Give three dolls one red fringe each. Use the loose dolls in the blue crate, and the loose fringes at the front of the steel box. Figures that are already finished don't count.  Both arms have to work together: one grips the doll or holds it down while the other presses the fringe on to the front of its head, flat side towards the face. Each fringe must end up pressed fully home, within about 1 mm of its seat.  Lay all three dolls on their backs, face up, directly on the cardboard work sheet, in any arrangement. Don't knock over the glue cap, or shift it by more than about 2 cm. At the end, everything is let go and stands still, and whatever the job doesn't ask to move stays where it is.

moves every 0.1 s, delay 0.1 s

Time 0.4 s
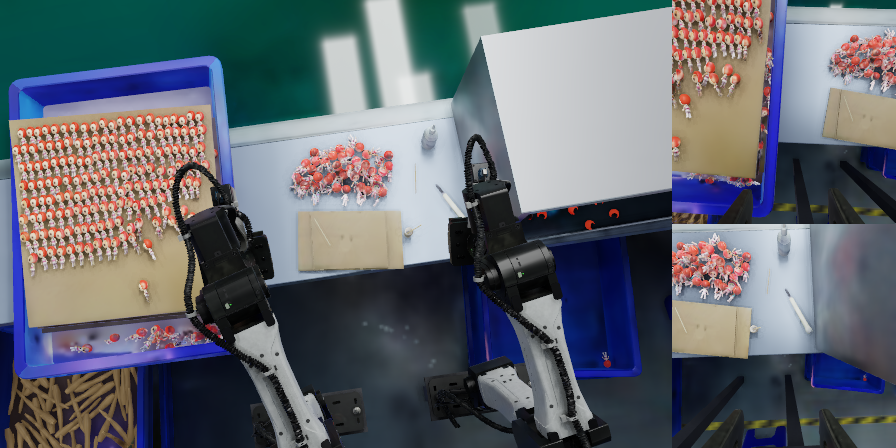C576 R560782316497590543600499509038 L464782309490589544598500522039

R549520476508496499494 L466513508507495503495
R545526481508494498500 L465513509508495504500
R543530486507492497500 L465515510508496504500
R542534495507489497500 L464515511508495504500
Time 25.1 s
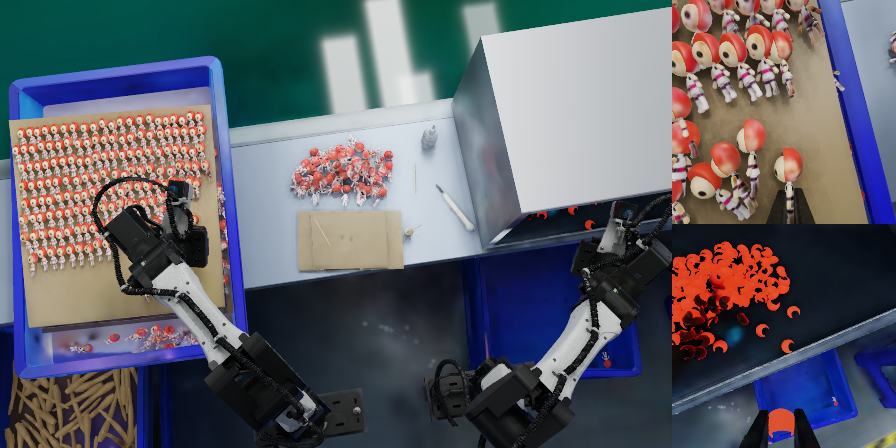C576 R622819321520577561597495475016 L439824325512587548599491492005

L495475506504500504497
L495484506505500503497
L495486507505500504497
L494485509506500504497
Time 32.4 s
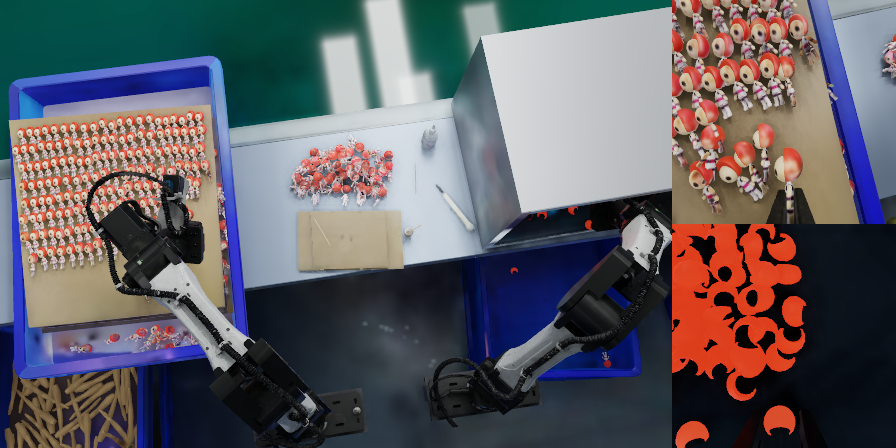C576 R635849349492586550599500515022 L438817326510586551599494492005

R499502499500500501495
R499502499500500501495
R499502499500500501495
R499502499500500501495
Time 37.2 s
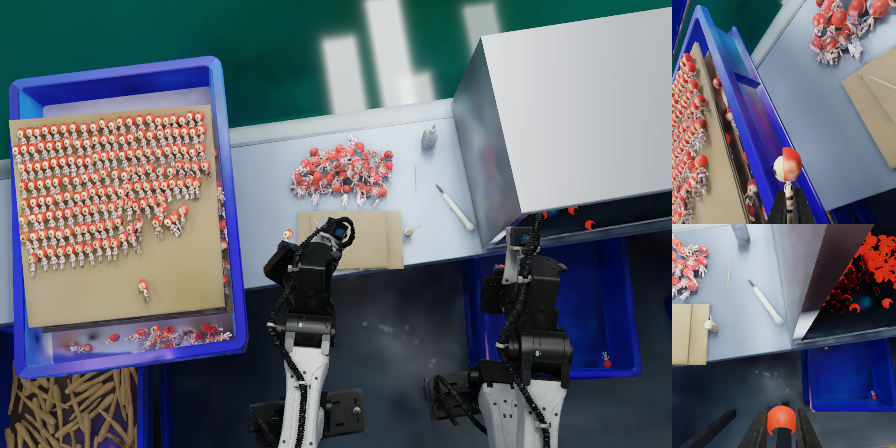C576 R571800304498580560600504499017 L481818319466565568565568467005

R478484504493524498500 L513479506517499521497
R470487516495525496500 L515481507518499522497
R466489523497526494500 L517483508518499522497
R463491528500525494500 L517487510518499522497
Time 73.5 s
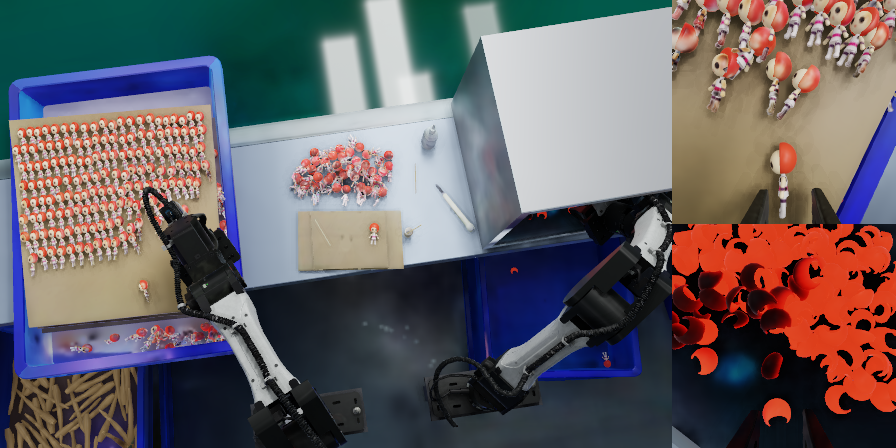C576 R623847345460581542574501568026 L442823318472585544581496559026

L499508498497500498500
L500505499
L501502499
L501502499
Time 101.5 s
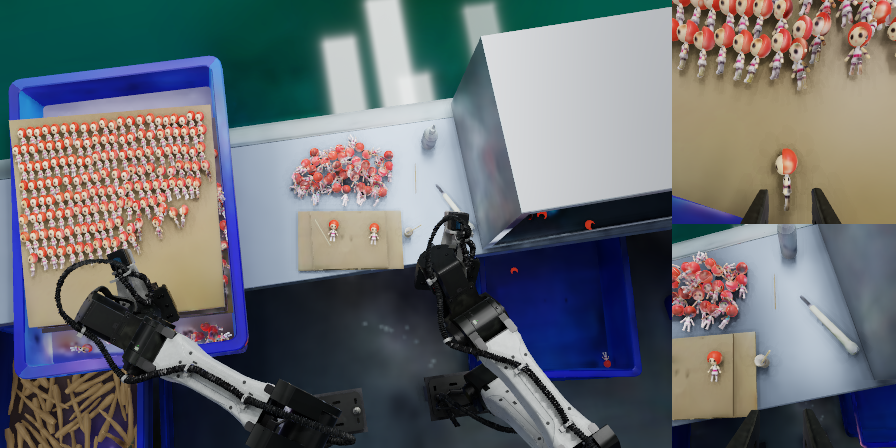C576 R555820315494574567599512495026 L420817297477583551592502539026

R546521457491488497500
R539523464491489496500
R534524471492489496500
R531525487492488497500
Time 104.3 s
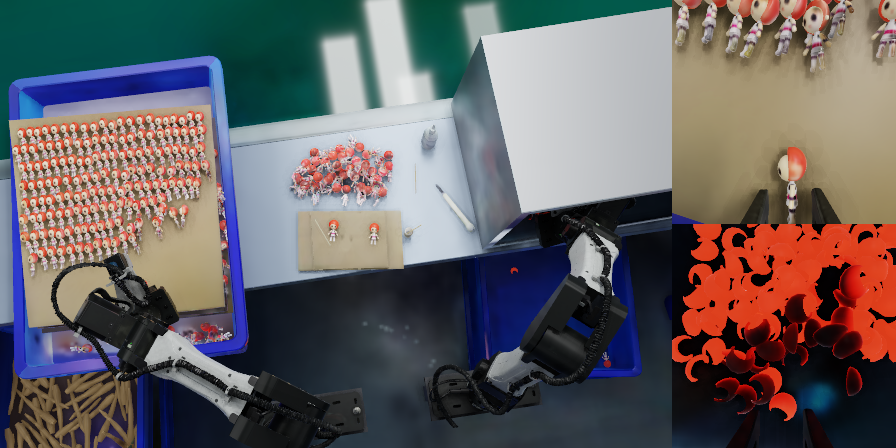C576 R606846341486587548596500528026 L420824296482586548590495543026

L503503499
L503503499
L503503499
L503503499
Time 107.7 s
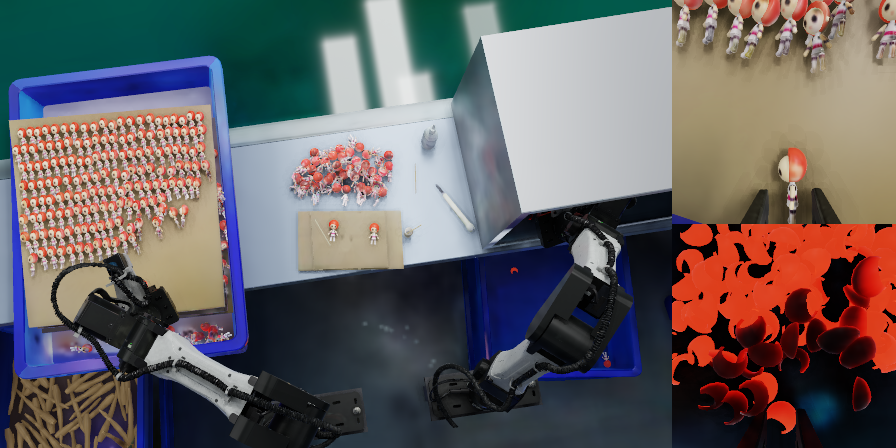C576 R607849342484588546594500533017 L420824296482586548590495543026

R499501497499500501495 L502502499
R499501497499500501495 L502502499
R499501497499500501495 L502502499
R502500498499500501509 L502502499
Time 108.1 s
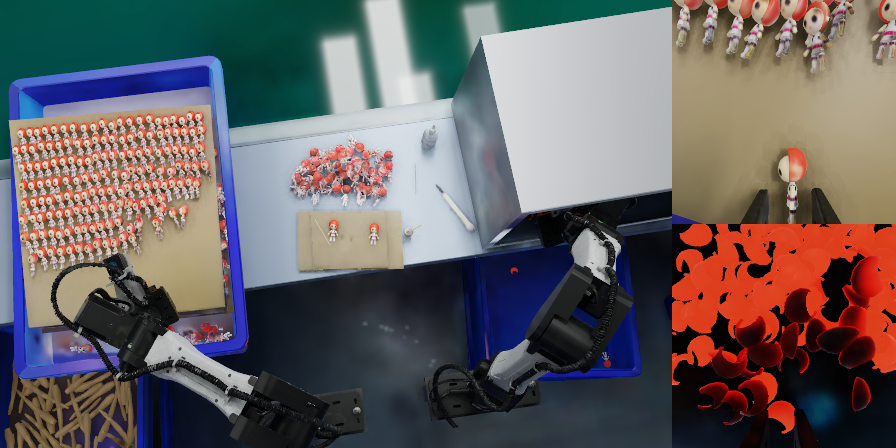C576 R607849342484587546594500533016 L420824296482586548590495543026

R506498499 L502502499
R509499498 L502502499
R511498499 L502502499
R511498500 L502502499
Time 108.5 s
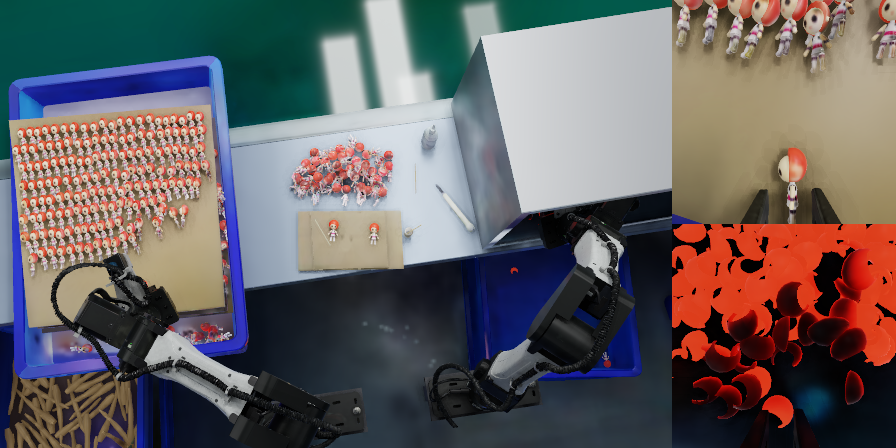C576 R609849341484587546595501532015 L420824296482586548590495543026

R511498500 L502502499
R508499500 L502502499
R505500500 L502502499
R502500500498499500514 L502502499
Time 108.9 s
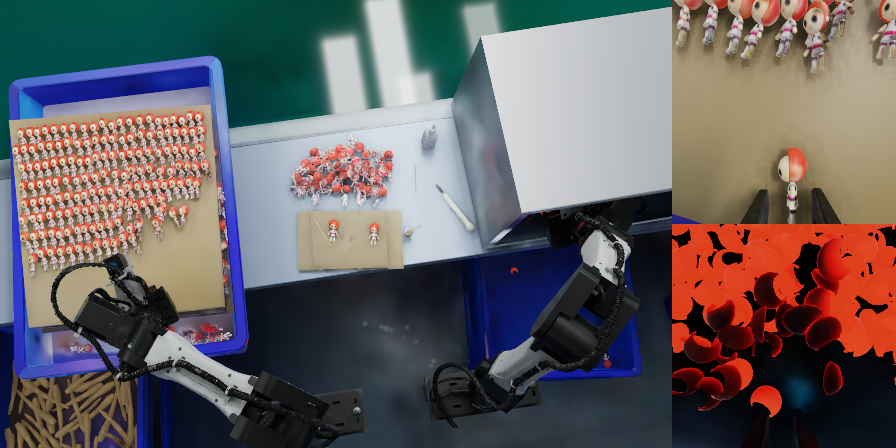C576 R611849341484587547595501532015 L420824296482586548590495543026

R501500500498500500510 L502502499
L502502499
R502500500 L502502499
L502502499
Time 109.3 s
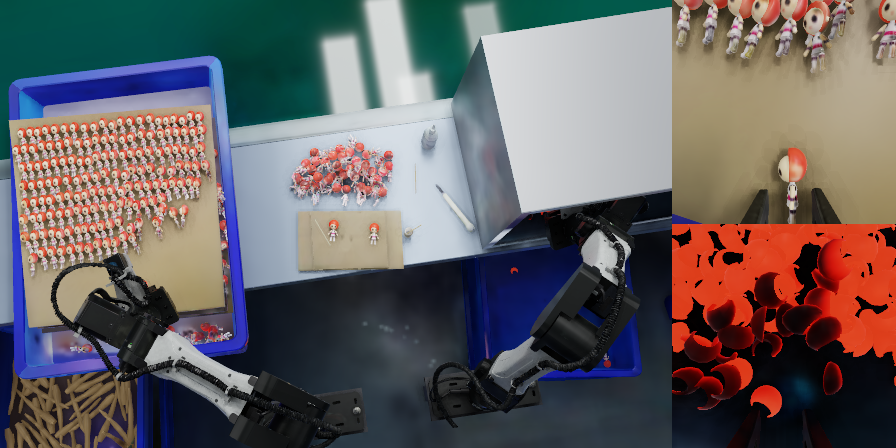C576 R612849341484587547595501532026 L420824296482586548590495543026

L502502499
R501496500 L502502499
R501492500499501499500 L502502499
R501492500500503499500 L502502499
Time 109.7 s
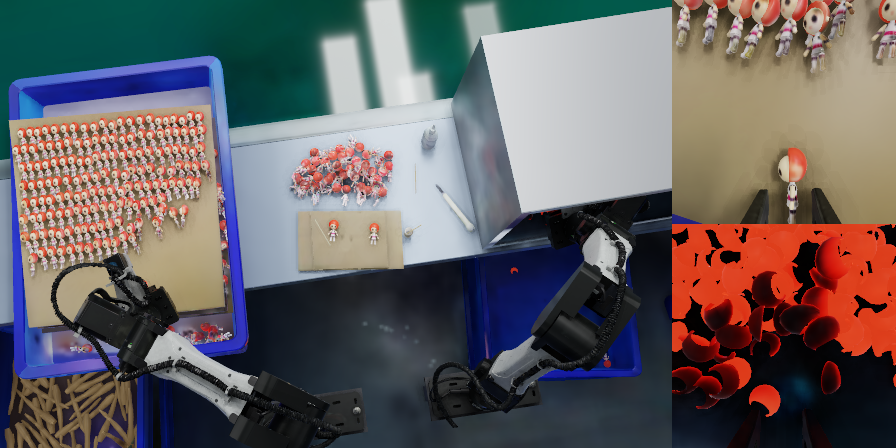C576 R612849341484588545595501532026 L420824296482586548590495543026

R500492501501505500500 L502502499
R500491502502507500500 L502502499
R500491502502508500500 L502502499
R500491501502509499500 L502502499
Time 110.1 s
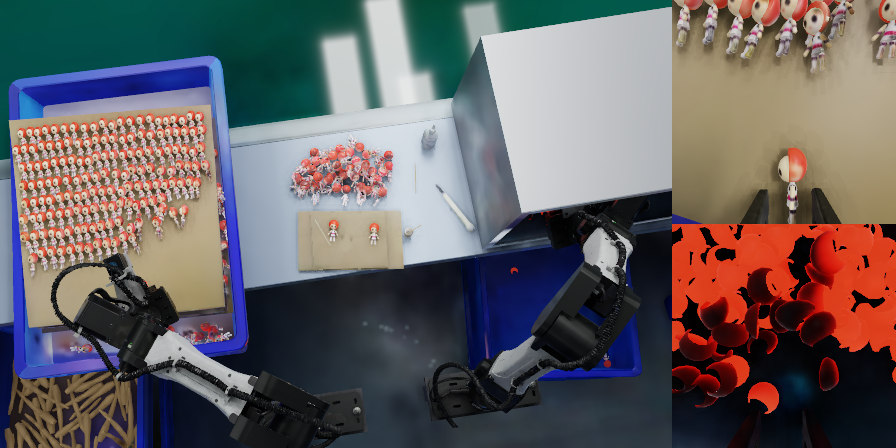C576 R612849341484588545596503529026 L420824296482586548590495543026

R500491501503510498500 L502502499
R500491501503512498500 L502502499
R500491502504513498500 L502502499
R499491503504513498500 L502502499
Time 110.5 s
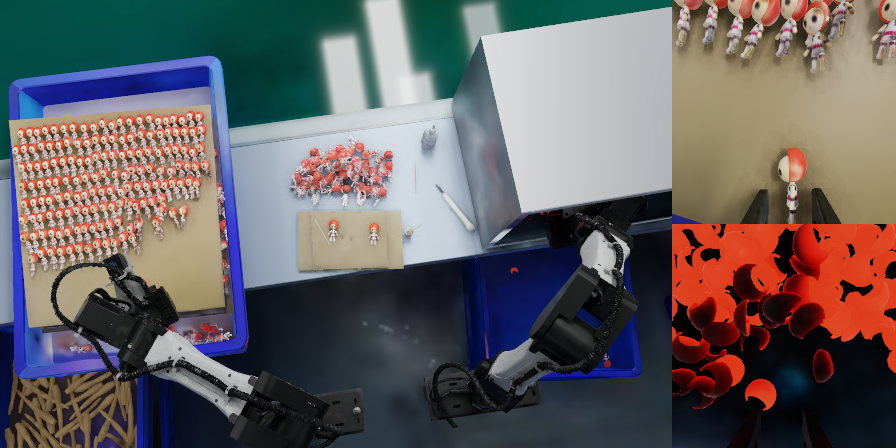C576 R612849340489589545598503520026 L420824296482586548590495543026

R499490503505513498500 L502502499
R499490503505513498500 L502502499
R499490503505514499500 L502502499
R499490504505514499500 L502502499
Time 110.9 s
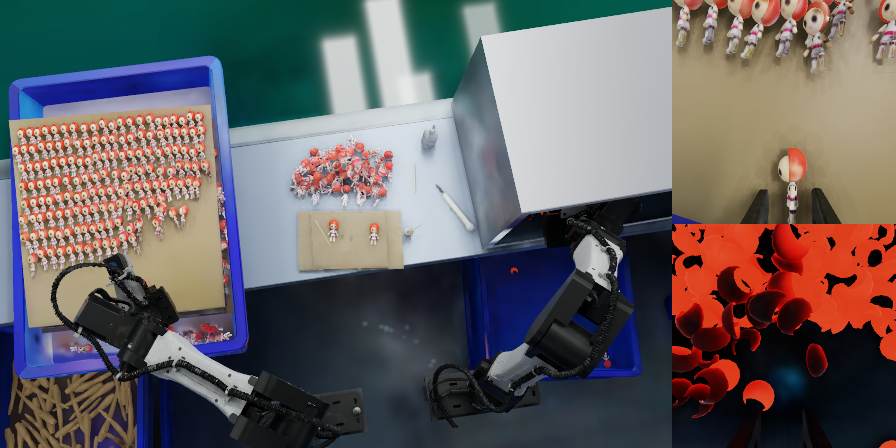C576 R612849340495588546600501509026 L420824296482586548590495543026

R500490504505514499500 L502502499
R500490504505513499500 L502502499
R499490503505513499500 L502502499
R499489503506513498500 L502502499
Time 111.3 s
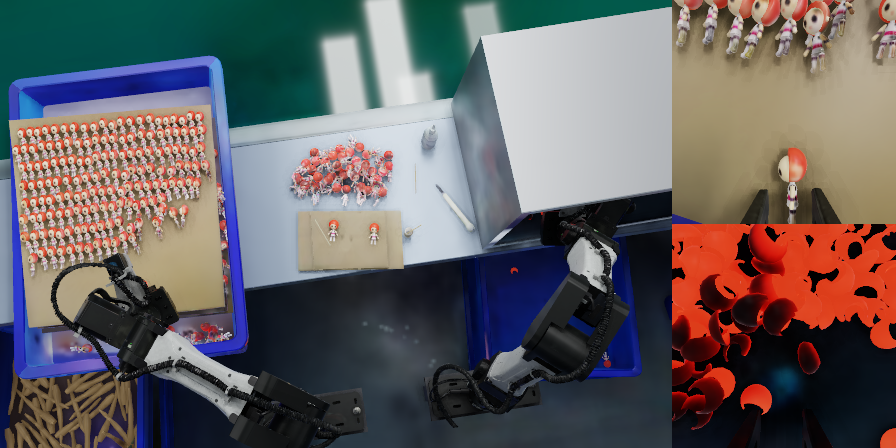C576 R612849340500588547600501497026 L420824296482586548590495543026

R499489503506514498500 L502502499
R499489503506514499500 L502502499
R500489504506514499500 L502502499
R500489504506513499500 L502502499
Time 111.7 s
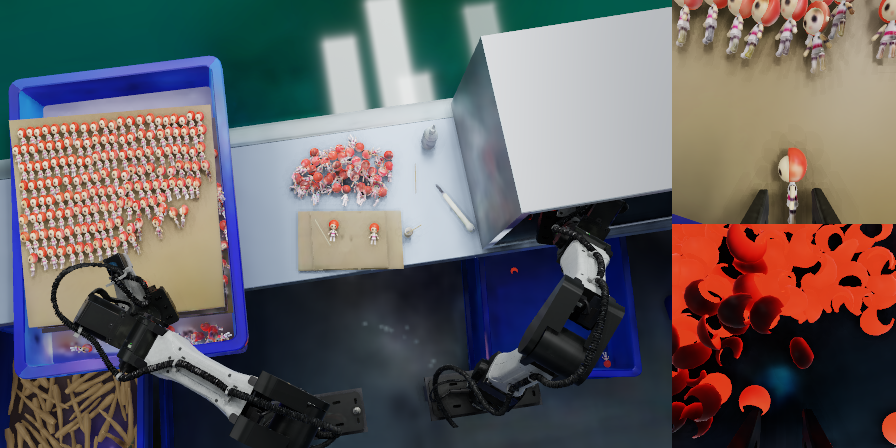C576 R612849339506588547599501486026 L420824296482586548590495543026

R499489504506513499500 L502502499
R499489504506513498500 L502502499
R499489503506514498500 L502502499
R499489503506510499500 L502502499
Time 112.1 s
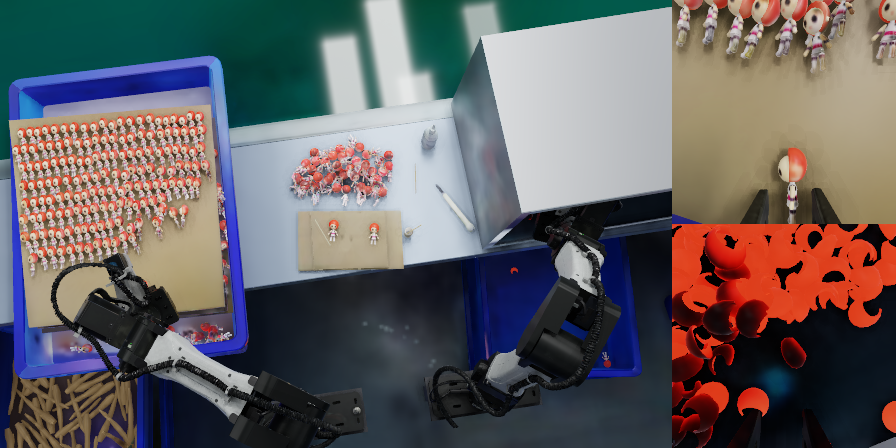C576 R612849340512588547597500476026 L420824296482586548590495543026

R499489503506507499500 L502502499
R499489504506504499500 L502502499
R499489504506503498500 L502502499
R499489504506502498500 L502502499
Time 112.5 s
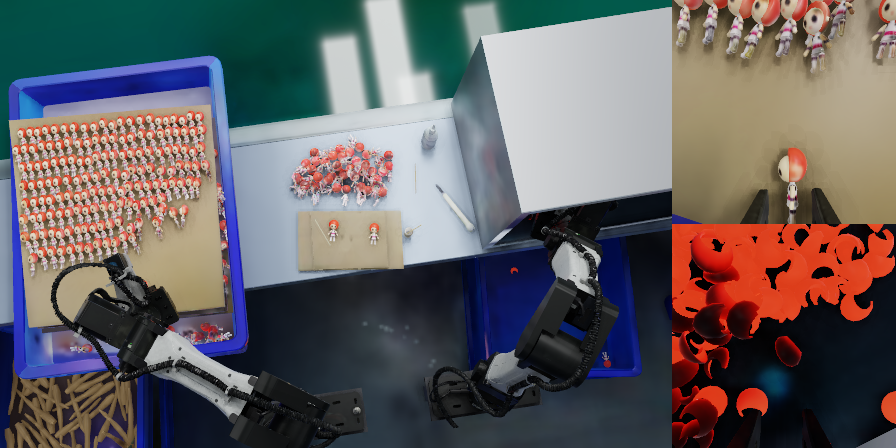C576 R612849339514587546596500471026 L420824296482586548590495543026

R499489504506502498500 L502502499
R499489505505501498500 L502502499
R501489507505500498500 L502502499
R502490509505500498500 L502502499
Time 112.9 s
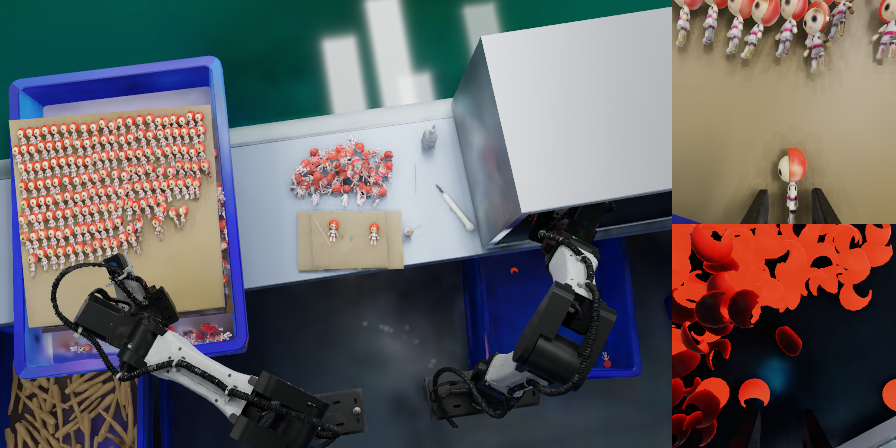C576 R611849338515587547595500469026 L420824296482586548590495543026

R503492508504500499500 L502502499
R502495505503500499500 L502502499
R501496504 L502502499
R500497503 L502502499
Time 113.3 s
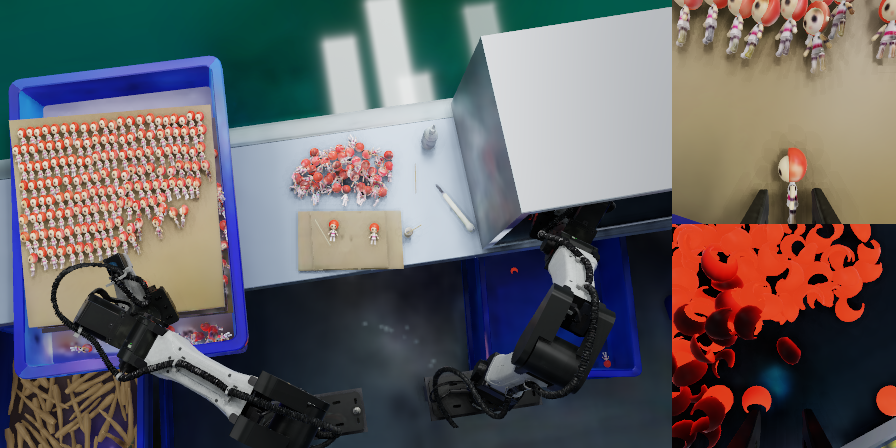C576 R612848340517585549595500468026 L420824296482586548590495543026

R500498502 L502502499
L502502499
L502502499
L502502499
R498497502 L502502499
R496494504501501500500 L502502499
R494495505502502500500 L502502499
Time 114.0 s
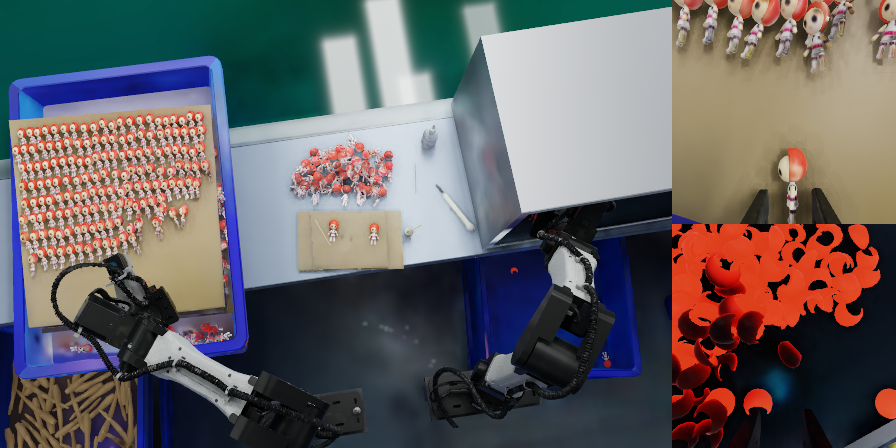C576 R611847340516585550595500469026 L420824296482586548590495543026

R494497505502503499500 L502502499
R495500505502504499500 L502502499
R497502503502504499500 L502502499
R499505500501504499500 L502502499
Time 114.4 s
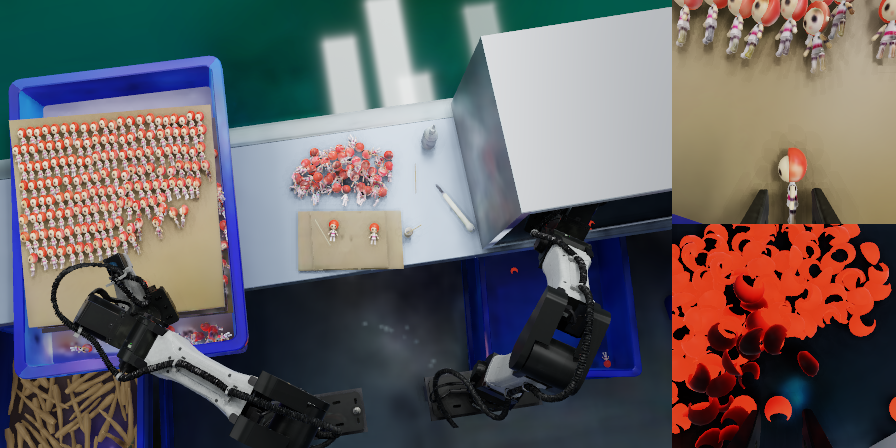C576 R609845343518583553595501468026 L420824296482586548590495543026

R501507498500503499500 L502502499
R502506497 L502502499
R502506497 L502502499
R501506497 L502502499
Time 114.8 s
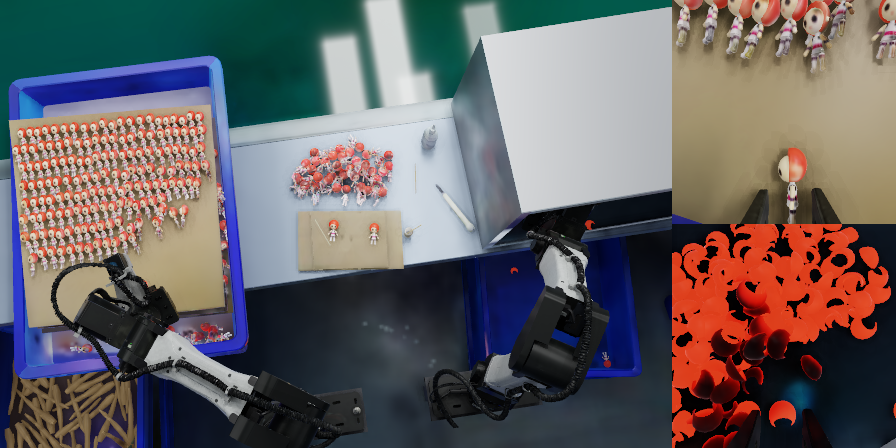C576 R609845343519582554594501466026 L420824296482586548590495543026

R501507496 L502502499
R501507496 L502502499
R500507496 L502502499
R500506496 L502502499
R500506497 L502502499
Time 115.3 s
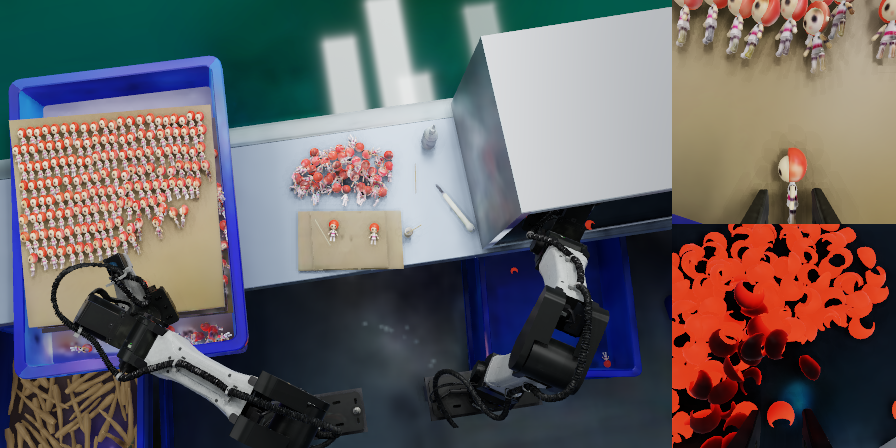C576 R609846343520582554594500465026 L420824296482586548590495543026

R500505498 L502502499
R500504499 L502502499
R500504499 L502502499
R499504499 L502502499
R499504499 L502502499
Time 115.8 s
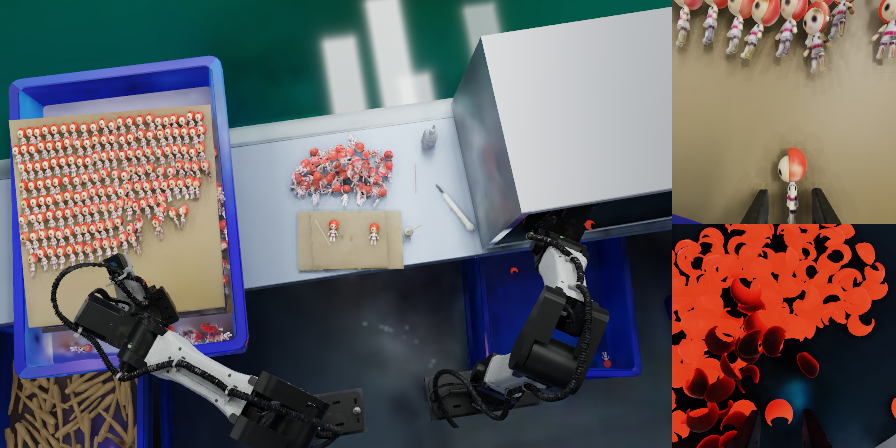C576 R609846343520582553594500465026 L420824296482586548590495543026

R500503499 L502502499
L502502499
L502502499
L502502499
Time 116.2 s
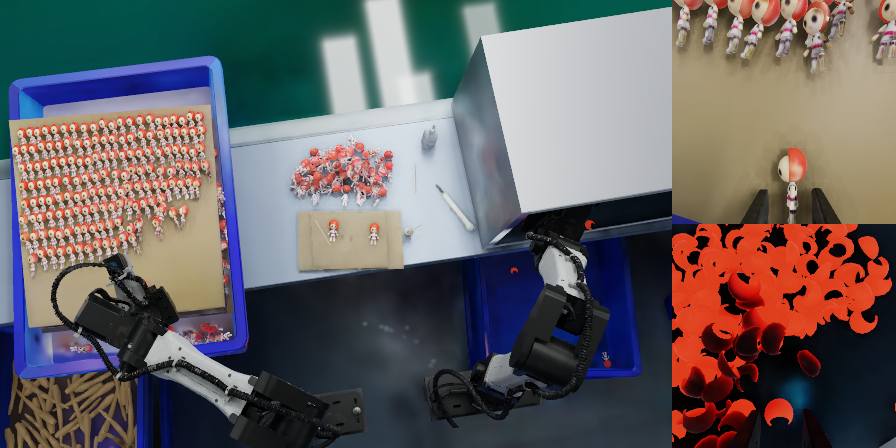C576 R609847343520583553594500465026 L420824296482586548590495543026

L502502499
L502502499499500499474
L502502499499500499474
L502501499499500499492
L502501499
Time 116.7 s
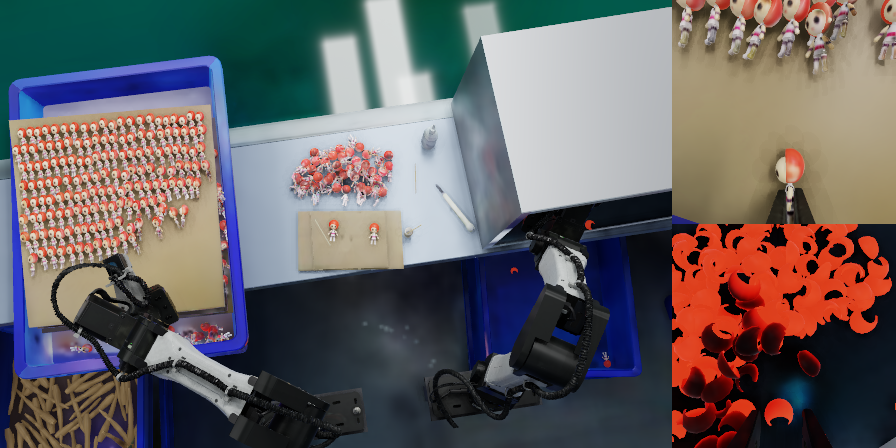C576 R609847343520583553594500465026 L420824296481585549590495544005

L502501499
L502501499
R500503500499500501500 L502501499
R500506500 L502501499
R500507500498500501500 L502496499
R500506501498500501500 L502491499
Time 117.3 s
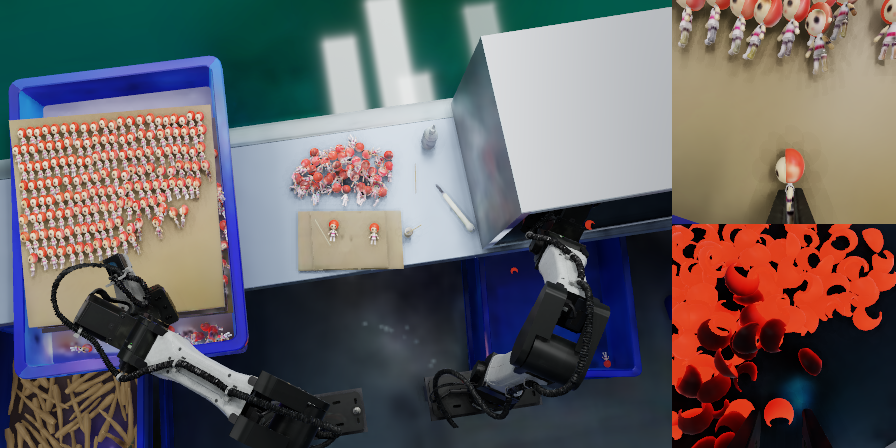C576 R609848342519584551594500465026 L420824296481585549590495544005

R501503501 L502487498
R501500502 L501484498
R501501501 L499481499
R500501501 L496478501
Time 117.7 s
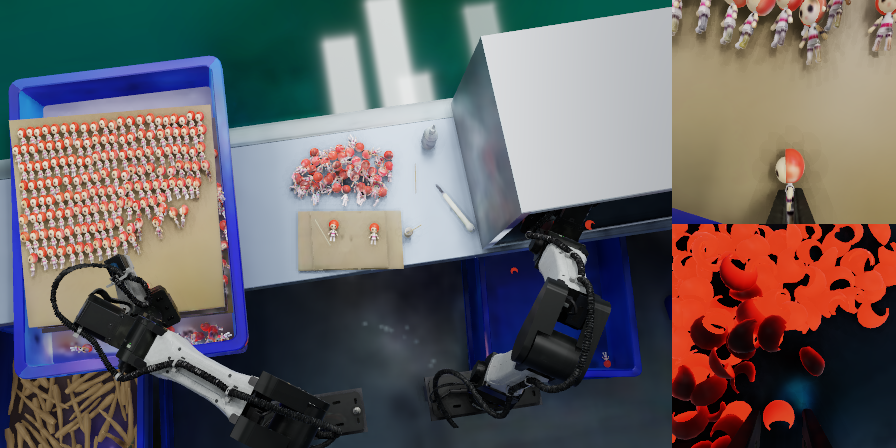C576 R609849342519584551594500465026 L422824295485587547590492544005

R500502501 L493476503502500505497
R500502501 L490473505503500506497
R500502501 L487471507504500508497
R500502500 L485471507504500509497
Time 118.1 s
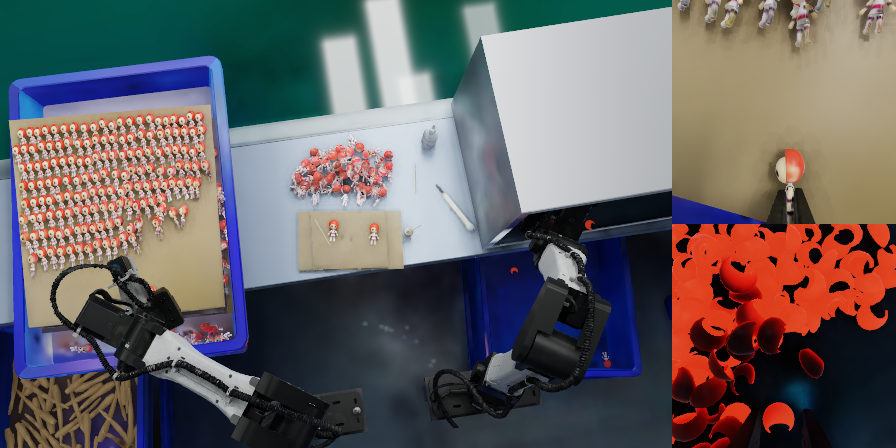C576 R609849343519584551594500465026 L424824293489589544589489544005

R500502500 L484474508504500509497
R500502499 L484475508505500510497
R499502499 L483476508505501510497
R499502498 L483476508505501510497
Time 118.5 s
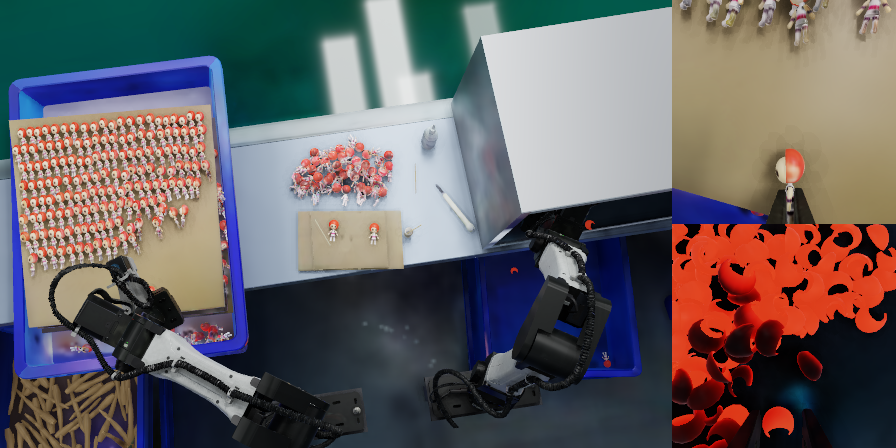C576 R609849343519584551594500465026 L424823293489589544589489544005

R499502498 L484476509505501510497
R499502497 L486479509505501509497
R499502497 L490485506504501507497
R499502497 L492489504503500506497
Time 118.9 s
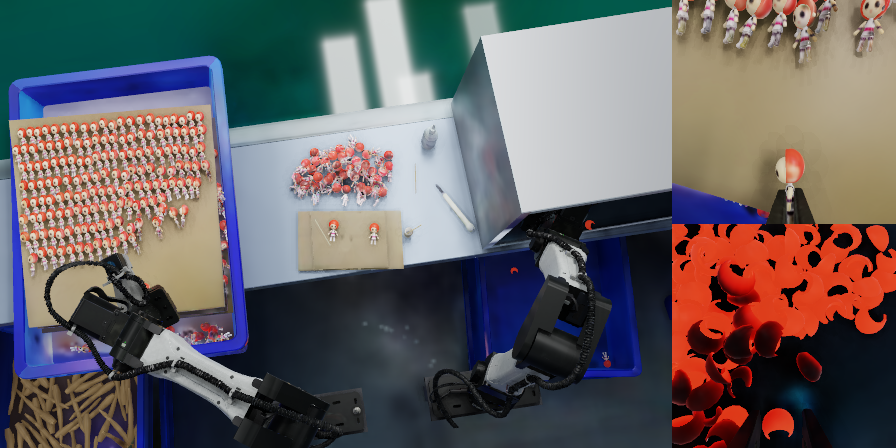C576 R609849343519584551594500465026 L422820294486588545589491544005

R499502497 L494490504503500505497
R499502497 L496491503502501504497
R499502497 L497493502502500503497
R499502497 L499495501
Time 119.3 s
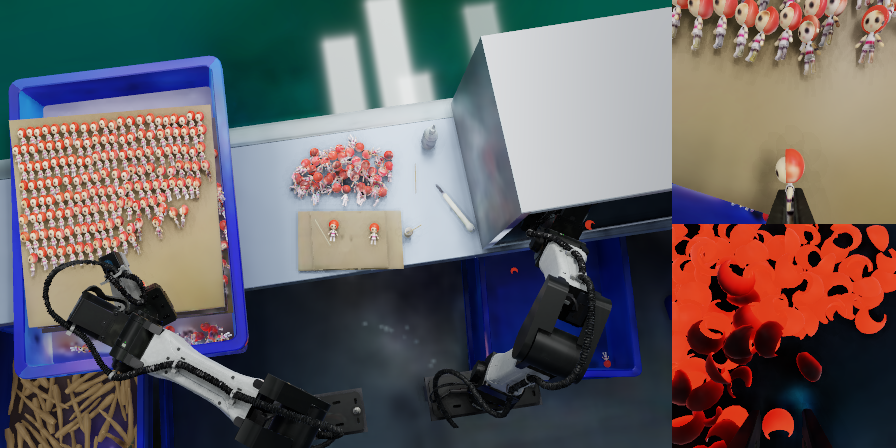C576 R609849343519584551594500465026 L421818295484587546589493544005

R498502498 L500498501
R499502498
R499501498 L501502500
R499501498 L501502500
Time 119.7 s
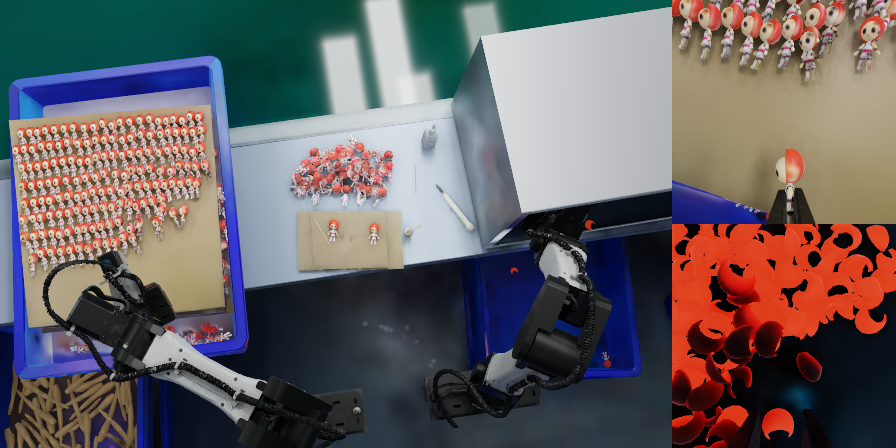C576 R609849343519584551594500465026 L420817295482586547590494544005

R499501498 L501502500
R499501498 L501502500
R500501498 L501502500
R499501498 L501501500
R499501498 L502502500
R499501499 L502501500
hold
R499501498
R499501497
R498501496
R498501496
R498501496
R498501496
R498501496
R498501496
R498501496
R498501496
R499501498
R499501498
R499501499
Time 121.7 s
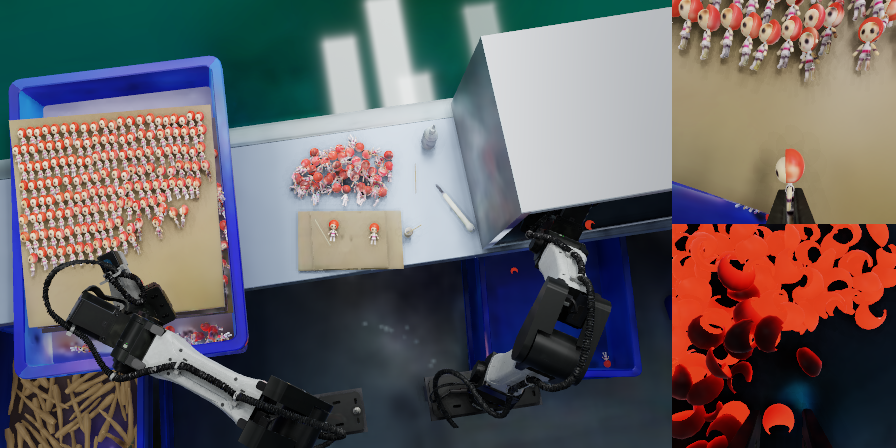C576 R609849343519584551594500465026 L420817295482586548590494544005

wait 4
R500501499499499500495
R500501499499499500495
R500501499499500500495
R500501499499500500495
R500501500499500500495
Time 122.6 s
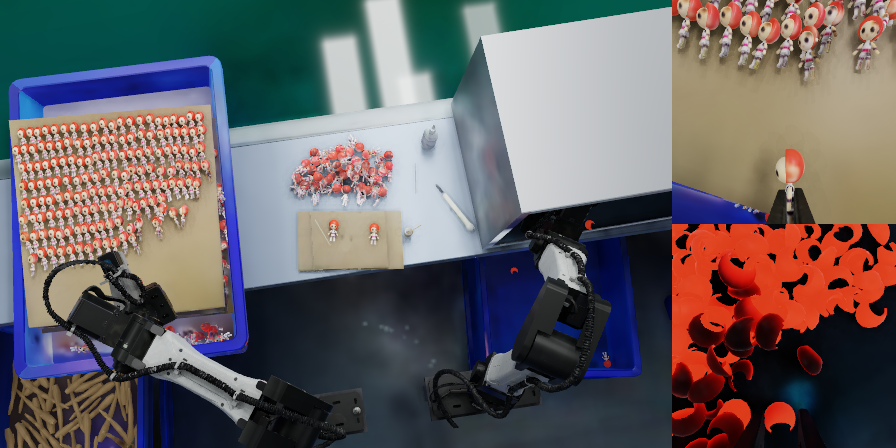C576 R609849342519584551594500465019 L420817295482586547590494544005

R500501500499500500495
R500501500499500500495
R500501500499500500495
R501501500499500500495
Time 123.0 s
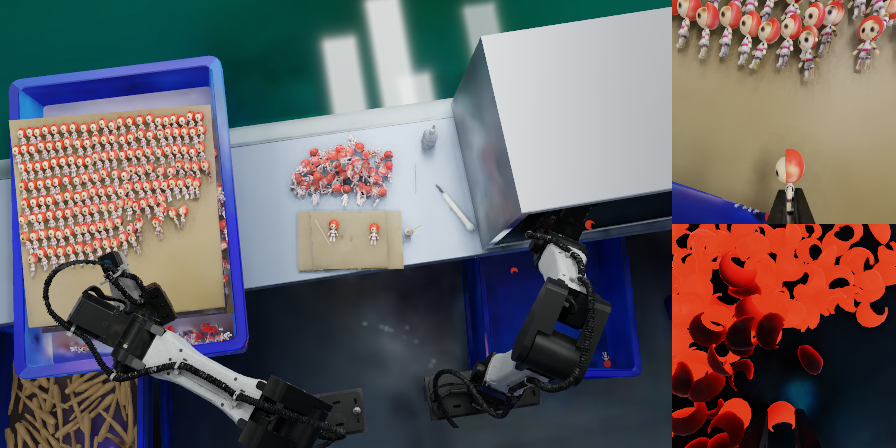C576 R609849342519584551594500465016 L420817295482586547590494544005

R501496500499500500509
R501491501
R502485497502500499500
R503479494506500498500
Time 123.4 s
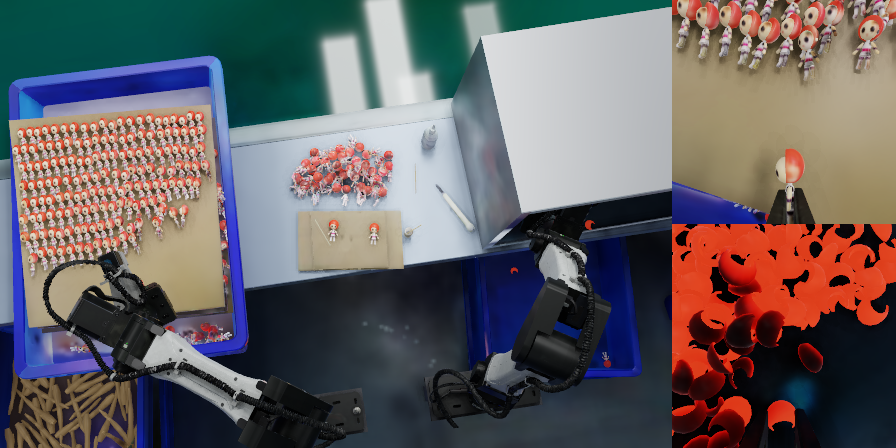C576 R608849342518585550594500465016 L420817295482586547590494544005

R504479497507500497500
R506479506508499496500
R509480515509499496500
R510480517510500496500
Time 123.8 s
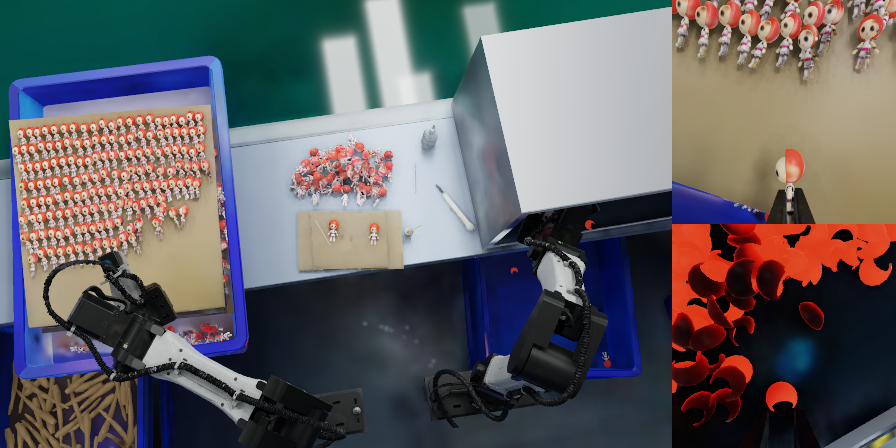C576 R606849336517587546594500465016 L421817295483586547590494544005

R510479517510500496500
R510479517510500496500
R509480517510500496500
R508480517510500496500
R507482517509499496500
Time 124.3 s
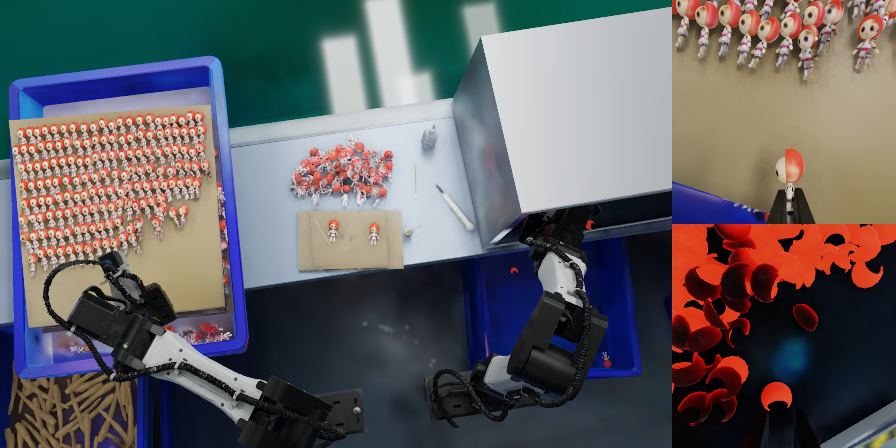C576 R607848337518586548594500465016 L421817295483586547590494544005

R506486515508499497500
R504490512506499498500
R503493509504500499500
R502494506
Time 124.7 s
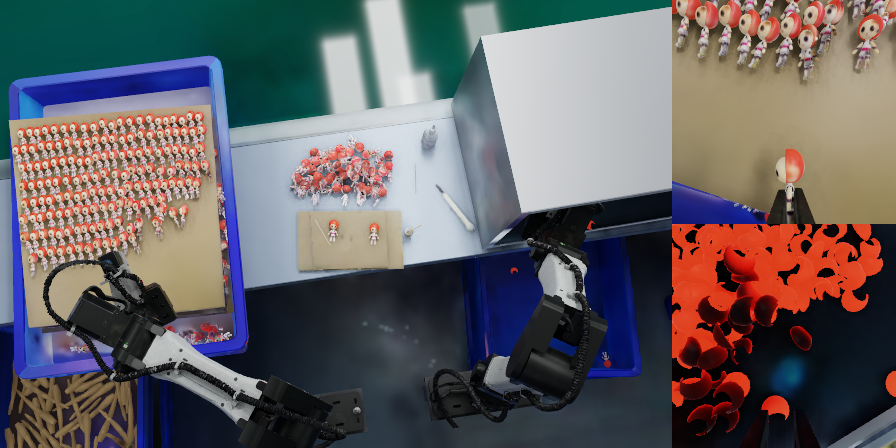C576 R608846339520583552594500465016 L421817295483586547590494544005

R501496504
R500499502
hold
hold
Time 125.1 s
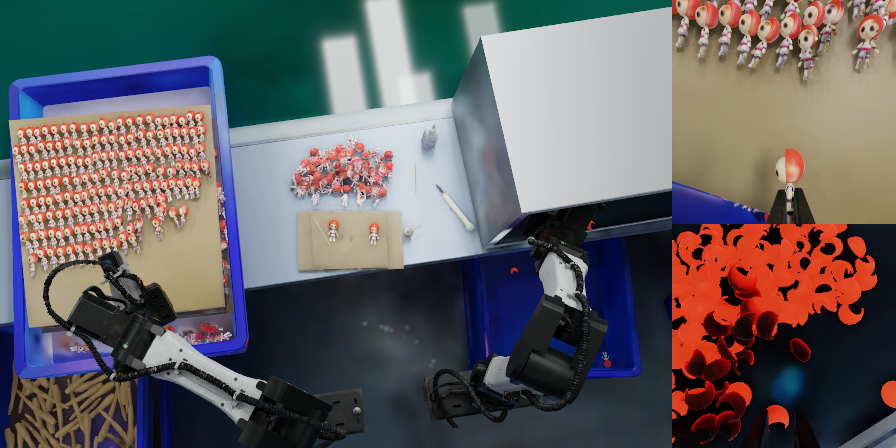C576 R609845340520582554594500465016 L421817295483586547590494544005

hold
R499499499499499501514
R498498499499497501509
R497501497497494501500
R496505494495492501500
